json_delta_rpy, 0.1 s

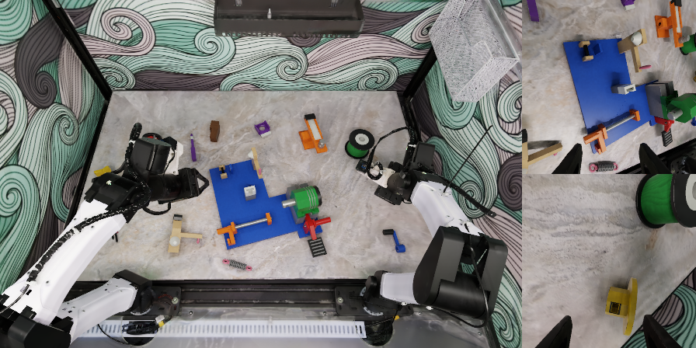R 320 -376 85, 48 -6 -88, 77 -45 45, 61. L 251 155 201, 43 -45 -78, 0 -87 50, 51. Camera -90 0 890, 48 -1 -88, 0 -100 1

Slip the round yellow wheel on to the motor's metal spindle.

{"right": {"position": {"x": -3.8, "y": -6.6, "z": -2.3}, "rotation": {"roll": -0.1, "pitch": -0.7, "yaw": -1.1}, "grip": 0.64}}
